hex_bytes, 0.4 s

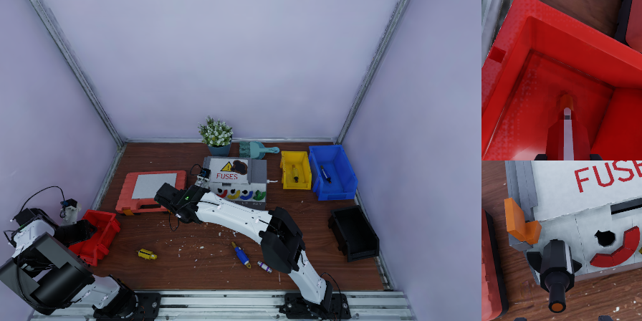R -142 709 424, 7 71 70, 95 16 -26, 44. L -555 797 337, 7 88 48, 95 -20 24, 26. Camera 877, -1 77 64, 100 1 0

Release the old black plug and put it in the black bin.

8297D594281C7FE832824800800800800800800D8A
